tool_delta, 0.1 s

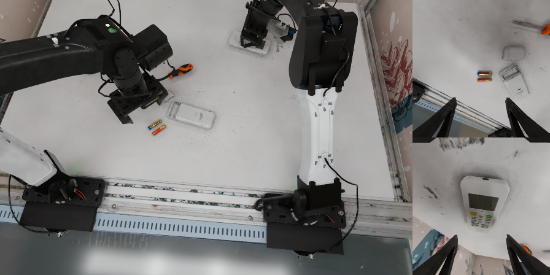R 129 646 627, -27 94 23, -28 15 -95, 78. L -158 597 327, 1 100 2, 79 -2 62, 79. Camera 700, 0 92 39, 100 0 0

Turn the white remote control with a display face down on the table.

R498498497502499499501 L500500500500500500501
